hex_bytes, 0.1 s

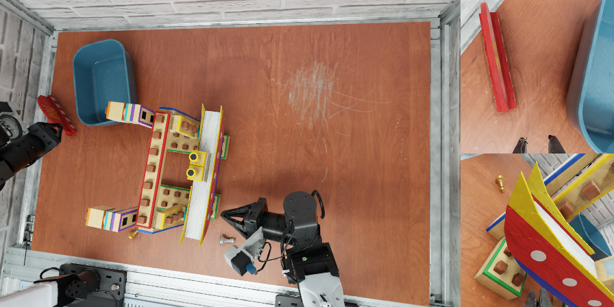R -105 584 -85, -95 27 13, -9 -68 73, 4. L -576 591 131, -14 81 56, 88 -16 45, 16. Camera 696, -16 98 10, 99 17 0

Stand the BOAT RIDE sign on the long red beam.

800800800800800800F2A8377DB84D8578417ECD45
